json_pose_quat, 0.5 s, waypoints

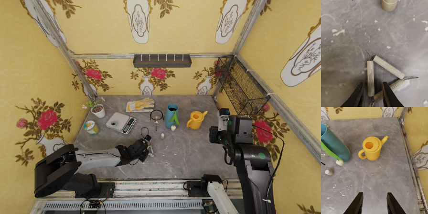R 212 -324 293, 70 -6 -71, -8 -100 0, 34. L 213 44 23, 44 -32 -84, -60 -80 -1, 27. Camera -60 -59 800, 64 0 -77, -1 -100 -1
{"right": {"position": [0.212, -0.324, 0.293], "rotation": [0.016, 0.924, -0.036, 0.380], "gripper": 0.034}, "left": {"position": [0.213, 0.044, 0.023], "rotation": [0.086, 0.910, -0.303, 0.269], "gripper": 0.027}}

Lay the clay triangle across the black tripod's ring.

{"left": {"position": [0.226, 0.036, 0.017], "rotation": [0.084, 0.912, -0.289, 0.280], "gripper": 0.026}}
